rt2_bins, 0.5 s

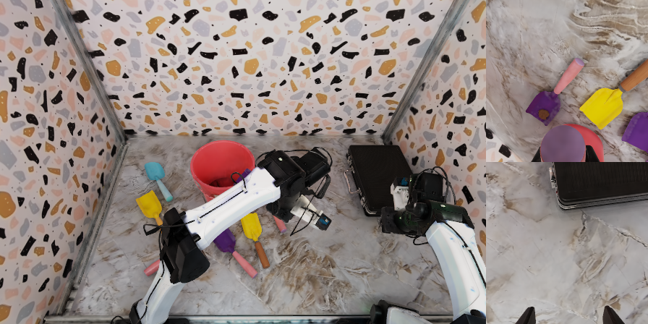R 247 -370 162, 41 -11 -91, -14 -99 6, 49. L 266 -64 215, 27 -14 -95, -76 58 -30, 22. Camera -132 58 876, 65 0 -76, 0 -100 0

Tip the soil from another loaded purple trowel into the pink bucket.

0 128 128 128 128 128 128 118 172 156 145 90 145 146 223
